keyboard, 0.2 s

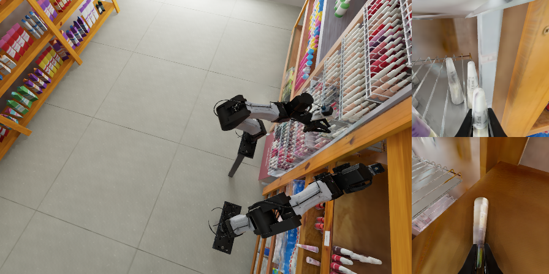R 602 787 170, 84 48 25, 29 0 -96, 10. L 538 793 374, 88 13 -46, -47 1 -88, 18. Camera 1019, 0 92 39, 100 0 0

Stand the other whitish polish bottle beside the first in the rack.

R> f1 x10 L> x18
